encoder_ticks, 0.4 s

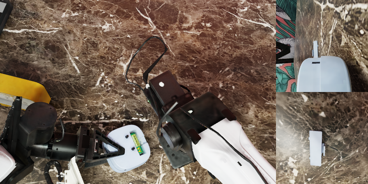R joints 44 106 78 -65 9 4, 249 -93 75, 8 -14 -99, 65 -74 16, 12. L joints -28 102 11 60 48 104, 198 56 44, 16 -93 -33, -22 29 -93, 38. Camera 124 -13 754, 30 8 -95, 25 -97 0
2548,3253,2940,1304,2152,2093,12,1732,3205,2177,2736,2594,3233,38

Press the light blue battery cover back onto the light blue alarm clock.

2561,3239,2910,1326,2204,2121,12,1733,3213,2177,2724,2590,3229,22
